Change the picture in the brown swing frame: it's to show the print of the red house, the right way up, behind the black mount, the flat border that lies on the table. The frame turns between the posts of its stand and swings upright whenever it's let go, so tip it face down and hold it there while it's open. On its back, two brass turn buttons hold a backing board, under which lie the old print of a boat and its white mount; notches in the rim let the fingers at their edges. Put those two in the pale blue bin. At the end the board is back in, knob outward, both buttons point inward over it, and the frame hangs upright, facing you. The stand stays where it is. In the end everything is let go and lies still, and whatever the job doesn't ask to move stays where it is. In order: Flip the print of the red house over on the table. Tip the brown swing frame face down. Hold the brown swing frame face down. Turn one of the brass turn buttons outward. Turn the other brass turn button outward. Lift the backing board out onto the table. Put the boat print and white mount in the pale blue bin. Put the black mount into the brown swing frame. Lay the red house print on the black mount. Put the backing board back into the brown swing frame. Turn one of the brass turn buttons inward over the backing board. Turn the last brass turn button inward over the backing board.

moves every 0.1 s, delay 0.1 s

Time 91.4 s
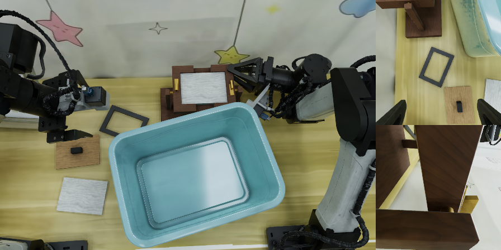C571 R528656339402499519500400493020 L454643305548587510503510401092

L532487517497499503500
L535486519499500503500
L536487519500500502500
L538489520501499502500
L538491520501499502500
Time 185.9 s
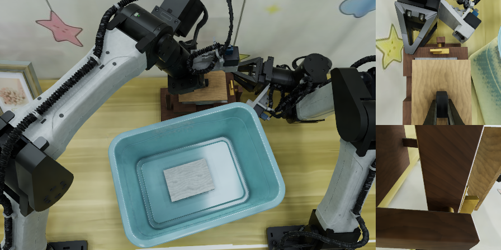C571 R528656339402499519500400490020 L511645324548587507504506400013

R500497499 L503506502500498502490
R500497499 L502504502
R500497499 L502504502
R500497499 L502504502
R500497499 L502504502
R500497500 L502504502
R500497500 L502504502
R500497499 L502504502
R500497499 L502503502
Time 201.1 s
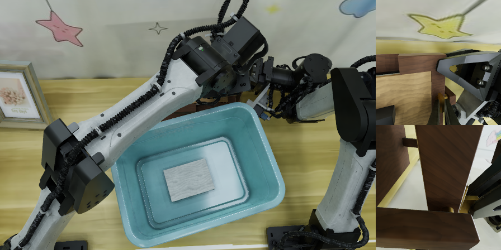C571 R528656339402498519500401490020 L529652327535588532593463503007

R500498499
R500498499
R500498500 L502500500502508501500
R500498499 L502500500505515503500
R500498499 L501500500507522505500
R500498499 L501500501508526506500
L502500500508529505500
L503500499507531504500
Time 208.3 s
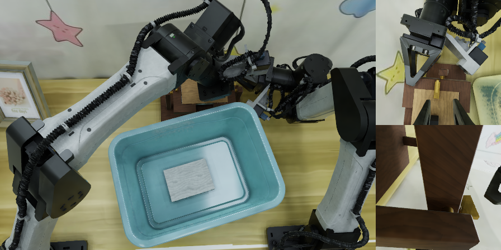C571 R528655339402498519499401487020 L525644324549584522519514403029

L482491509497470496500
L481492508497469497500
L481491508497469497500
L480491508498469497500
L479492507497469497500
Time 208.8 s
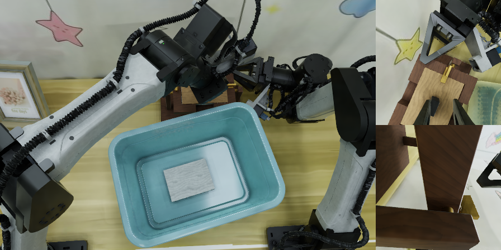C571 R528655339402498519499401487020 L518643325541585531551507414029

L479492506497469497500
L479492506497469497500
L478494504497470498500
L476495502496470499500
L475496500495470499500
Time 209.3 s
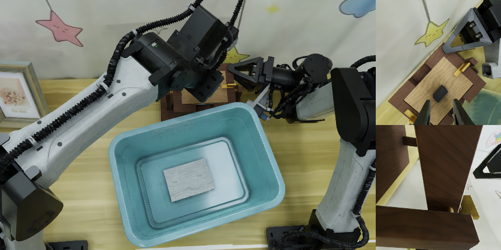C571 R528655339402498519499401487020 L513642326533586539576500435029

L473497498495469500500
L471498497494469501500
L470498497494469501500
L470497497494469501500
L471495498495469501500
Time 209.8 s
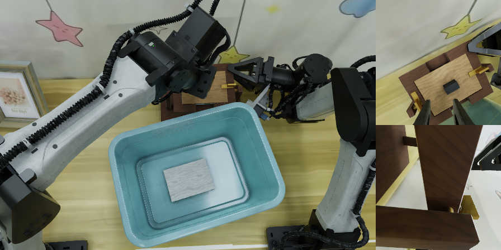C571 R528655339402498519499401487020 L506643326522589541593494464029

L471492499495469501500
L472493500495469501500
L472498500495471502500
L476504500495477504500
L480512501495484506500
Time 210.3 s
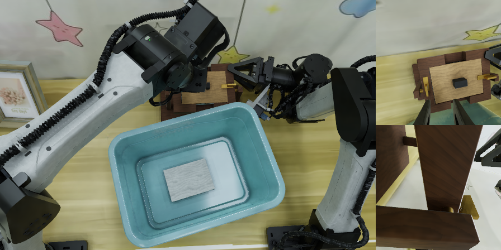C571 R528655339402498519499401487020 L501639325513590541599489494029

L484515503496489507500
L486521504496492508500
L486523504496493508500
L487522505496494508500
L487521505497495508500
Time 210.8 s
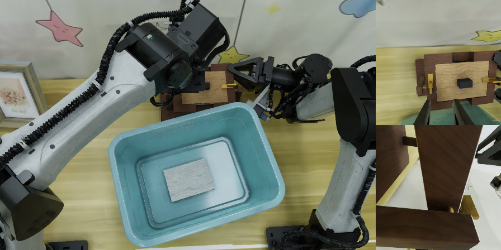C571 R528655339402498519499401487020 L500641324510591539599489500029

L487520504497495508500
L487517504497496508500
L487515504498496508500
L487515504498496507500
L487514504498496507500
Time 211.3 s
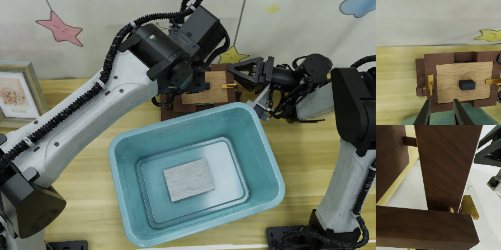C571 R528655339402498519499401487020 L500642325509592538600490501029

L487514504498496507500
L487514504498496507500
L487514504498496507500
L487514504498496507500
L489512503498497506500
L493507501499498504500
L497501500
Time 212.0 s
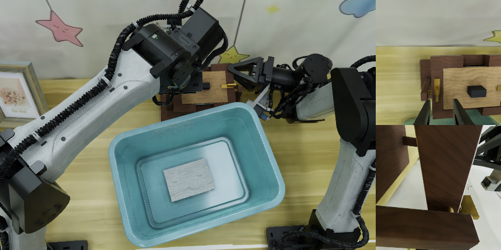C571 R528655339402498519499401487020 L497646326503593537600495504029

hold
hold
hold
hold
hold
hold
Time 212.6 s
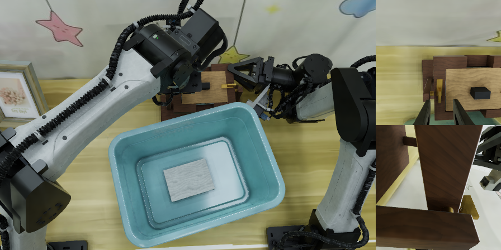C571 R528655339402498519499401487020 L497646326502593537600496504029

hold
hold
hold
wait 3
L500502499499502502500
L499503499499505503500
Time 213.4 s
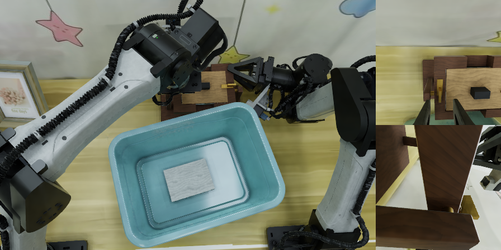C571 R528655339402498519499401487020 L496646326502593537600496504029

L499507499498505504500
L499511499498504504500
L499511499498504503500
L499511499498503503500
L500512499498503503500
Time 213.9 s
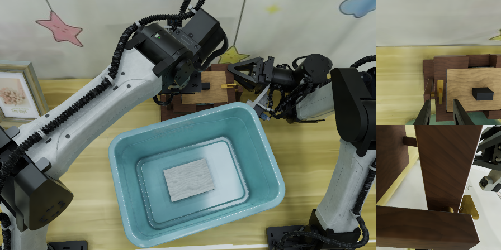C571 R528655339402498519499401487020 L496647326501593537600498503029

L500513498497503503500
L499515499497503504500
L499514499497503503500
L500511499498503503500
L500511498498503503500
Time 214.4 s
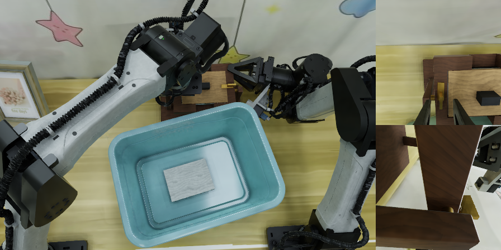C571 R528655339402498519499401487020 L496650326500594535600500502029

L500513498498502503500
L499512499498502503500
L499514499497502503500
L499515499497502503500
L499513499497502503500
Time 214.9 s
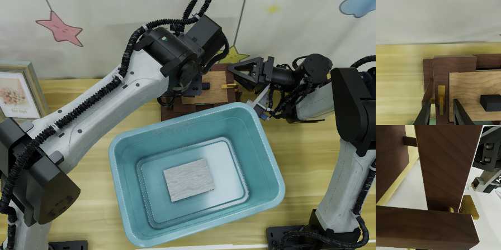C571 R528655339402498519499401487020 L496653326498594533600502502029

L499512498498502503500
L499514498497502503500
L499515498497502503500
L499517498496502503500
L500500500500500500500
hold
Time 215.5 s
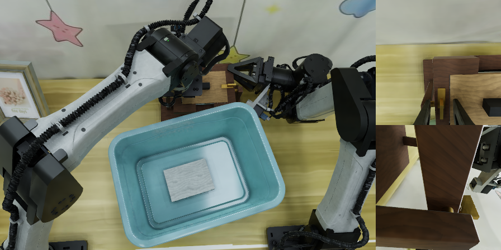C571 R528655339402498519499401487020 L496653326497594533600502502029

hold
hold
L500498498500500500482
L500496496500500500482
L500496497500500500485
L499497497499500500493
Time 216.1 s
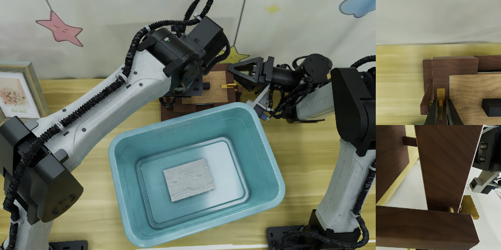C571 R528655339402498519499401487020 L496653326497594534600503503010

L499497498
L499497498
L500496497
L500497497499518506490
L500497497498535512490
L499497498498550518490
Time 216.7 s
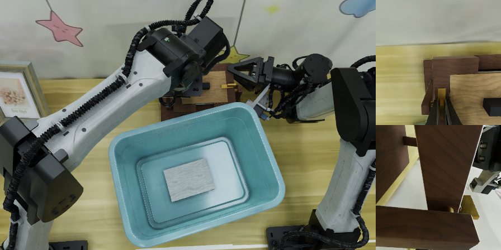C571 R528655339402498519499401487020 L496653326497594533600506493010

L499497498498558521490
L499497498498563523490
L498497498498566525490
L497497498498567525490
L496497499498566526491
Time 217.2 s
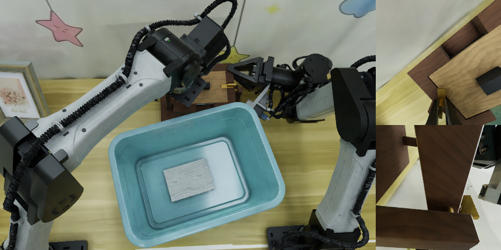C571 R528655339402498519499401487020 L497653326498594533568525432009

L496497499498566525491
L497497499499566525491
L496497500500549520491
L496497501501532514491
L495496502502518509521
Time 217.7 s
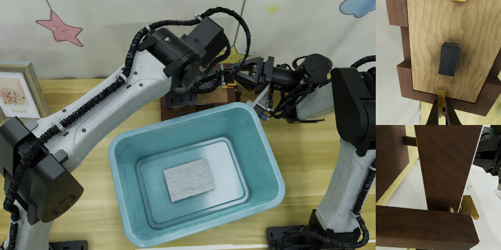C571 R528655339402498519499401486020 L498653325499595531508531405009

L495496503502510506521
L496497502502506504516
L497498499500504502500
L499499498500503501500
L499499498499503501500
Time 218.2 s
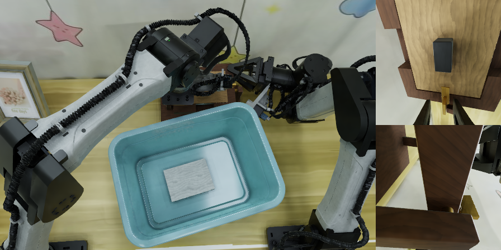C571 R528655339402498519499401488020 L497653326496594534500534406029

L502482497502501497500
L505465496505499493500
L508449495508498489500
L510435494511496485500
L508442494509497487500
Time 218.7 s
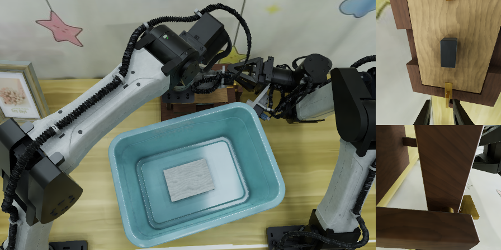C571 R528656339402498519500401489020 L498646326500593538504538407029

L506457494507498490500
L502476495503499494500
L500488495501500497500
L500489495501500497500
L501489496501500497500
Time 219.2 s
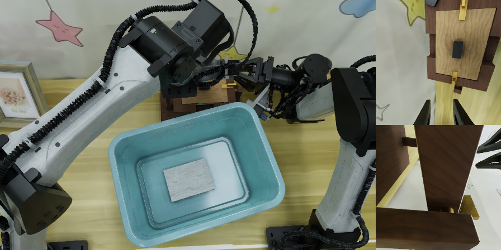C571 R528656339402498519500401489020 L499638326504591542507541409029

L501489496501500497500
L501488496501500497500
L501488496501500497500
L501488496501500497500
L502488497502501496500
L502488497502501496500
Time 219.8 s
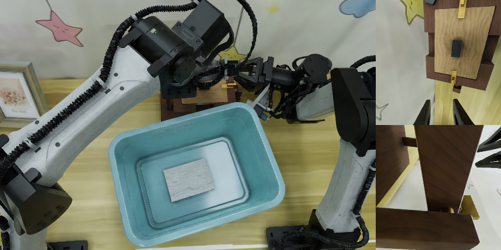C571 R528656339402498519500401489020 L498638325504591541507541409029

L502488497502501496500
L502488497502501496500
L502488497502501496500
L502488497502501496500
L502489497502501496500
L503491498501501497500
L504496500
L504500501
L505500501
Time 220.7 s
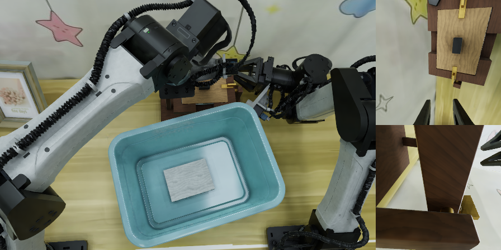C571 R528656339402498519500401489020 L498636325505590543508542410029

L505500501
L505500501
L505500501
L505500501
R500499500501500499520 L492492496500497498540
R500499500501500499520 L480485491500494498540
R500500501500500500515 L470479486500491499540
R500501502497500500523 L463477483500489499525
R500502502497500500522 L456483483499487500514
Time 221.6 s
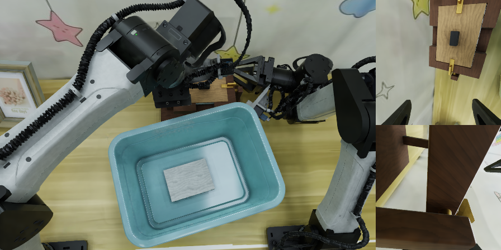C571 R528655338402498519499401485050 L493629320506589544513543411090

R500502502496500500511 L452491484498486502500
R500502502496500500519 L451496484498486502500
R500502502496500501518 L452498484498487502500
R500502502496500501509 L453498483498487502500
R505502502496500500515 L453496484499487502500
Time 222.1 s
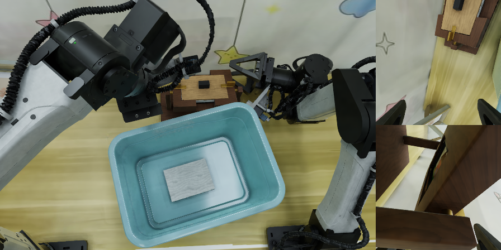C571 R528655338402498519499401484079 L476625314500590544527543414092

R510502502495500500514 L453497483499487502500
R514503502495500500507 L453499482498487503500
R517503502495500500500 L453499482498487503500
R521503502495500500500 L453500482498487503500
R522503501495500500500 L453501482497487503500
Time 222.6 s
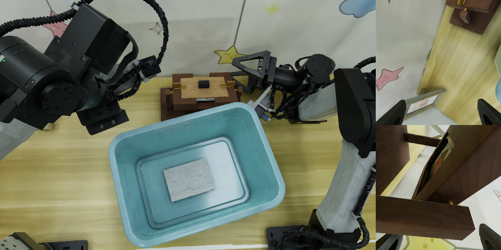C571 R531655339402498522498401484093 L459622307494589545540543419092

R527498497496502500500 L466502487497491503500
R532494493495505500500 L481504493497494502500
R537487489495510500500 L492507496497497503500
R539483488495514501500 L494508498496498503500
R529489491494511501500 L494507498497498503500
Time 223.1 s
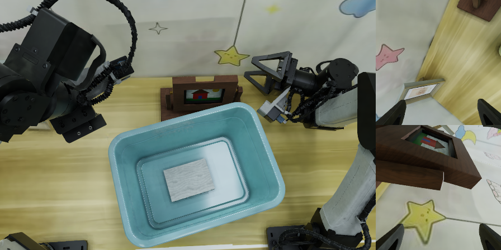C571 R543649336405498532496402482093 L452620304491589545545544422092

R528492494493512502500 L495507498497498503500
R528494497493514502500 L495507499497498503500
R529494497492515502500 L495507499497498503500
R522497501492511502500 L495507498497498503500
R519499502492510503500 L495507498497498503500
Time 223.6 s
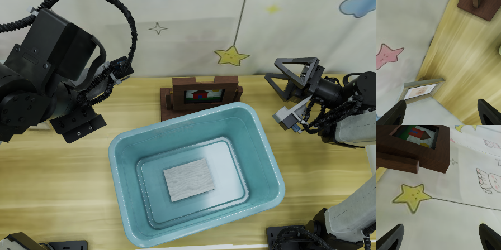C571 R552642333411498546492402480093 L452620304491589545545544422092

R518504502491509503500 L495507498497498503500
R519504500490509503500 L495507498497499503500
R517501501492508503500 L495507498497499503500
R515502502492507503500 L496507499497499502500
R514505502491506504500 L496506499497499502500
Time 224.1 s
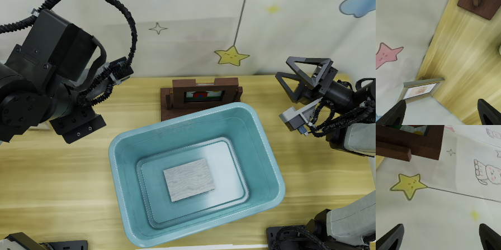C571 R556639331416498554491402481093 L451621304490589544545543422092

R514505502491506504500 L496505499497499502500
R514505501491506504500 L496505499497499502500
R512504502491506504500 L496505500498499502500
R510506503491504504500 L497505500
R508508503491503504500 L497505500
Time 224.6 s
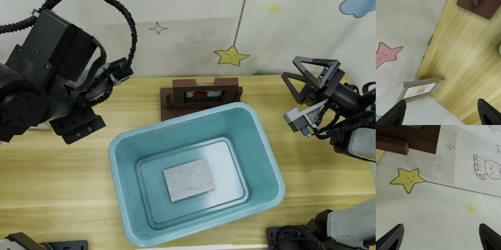C571 R559638331418497558490402481093 L451621304490589544545543422092

R507509504491503504500 L497505500
R507509504491502504500 L497505500
R507509504491502504500 L497505500
R507509503492502504500 L497504501
R507509503492502504500 L498503501
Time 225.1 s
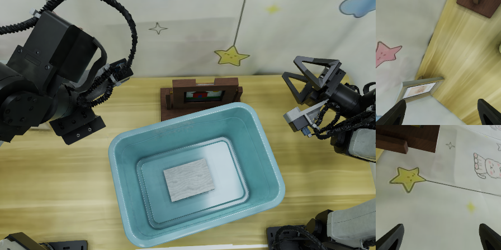C571 R559638331419498558490402482093 L451621304489590543545543422092

R506508503492502504500 L498503501
R506508503492502504500 L499503501
R506508503492502504500 L499503501
R506508503492502504500 L499503501
R506508504492502504500 L499502501
R505508503492502503500 L499502501
R504507503494501502500 L499502501
R503506502495500502500 L499502501
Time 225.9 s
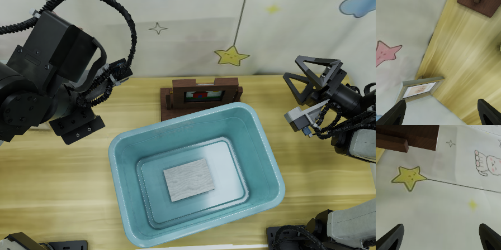C571 R560639331420498559492401486093 L451621304489589543545543422093

R503505502496500502500 L499502501
R502504502496500501500 L499502501
R502504502497500501500 L500502501
R502504502497500501500
R502503502
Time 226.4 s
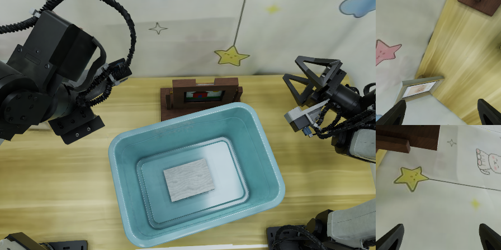C571 R560639331420499560492401487093 L450622304488590543545543422093

R502503502
R502502502
R502502502
R502503502
R502503502
R502502502
R502503502
R502503502
R502502502
R502503502
R502503502
R502503502
R502503502
R502503502
R502502502
R501502502
R500502501
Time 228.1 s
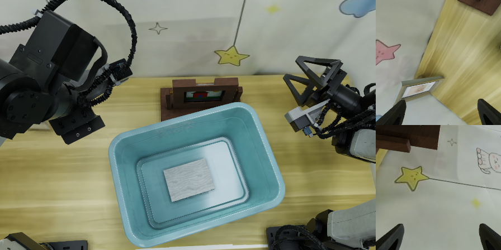C571 R561640331420499560492401488093 L450622304488590542545543422093

R500501501
hold
hold
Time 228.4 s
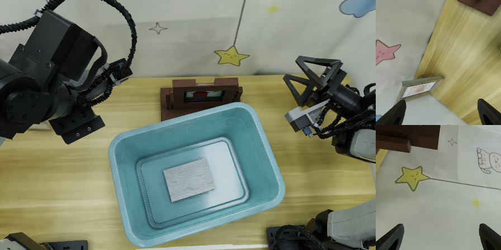C571 R561640331420499560492401489093 L450622304488590542545543422093

done
